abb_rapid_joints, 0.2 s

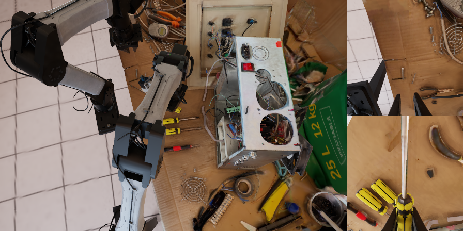R joints 58 131 112 -73 0 -76, 228 138 63, -3 -4 -100, 72 70 -5, 20. L joints 42 70 52 -67 0 -40, 147 366 117, 6 5 -100, 99 -13 5, 20. Camera 146 -170 817, 10 34 -94, 96 -28 0
T_ROB_R: MoveAbsJ [57.9,130.8,111.6,-73.4,0.0,-76.4], vmax, fine, tool0;
T_ROB_R: g_MoveTo 19.7;
T_ROB_L: MoveAbsJ [42.5,70.0,51.6,-67.2,-0.1,-40.4], vmax, fine, tool0;
T_ROB_L: g_MoveTo 19.7;

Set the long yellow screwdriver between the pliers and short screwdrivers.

T_ROB_R: MoveAbsJ [60.2,122.8,100.0,-68.0,-0.2,-59.5], vmax, fine, tool0;
T_ROB_R: g_MoveTo 0.0;
T_ROB_L: g_MoveTo 20.3;
